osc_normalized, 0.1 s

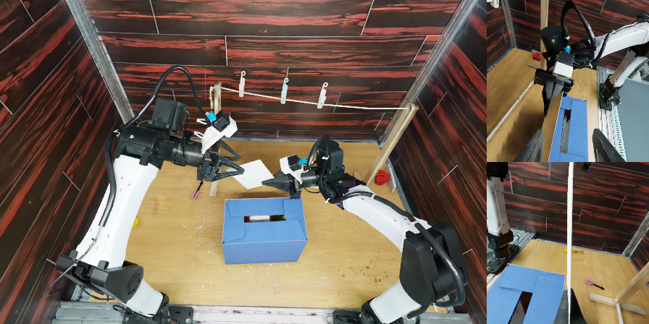R 310 0 291, -9 99 -11, 98 10 15, 1. L 274 78 418, 7 -91 -40, -96 -17 21, 49. Camera -101 53 893, 63 2 -78, 3 -100 0

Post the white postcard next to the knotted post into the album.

[0.001, 0.003, 0.001, 0.003, -0.002, 0.003, 1.00, 0.000, 0.000, 0.000, 0.000, 0.000, 0.000, -0.09]
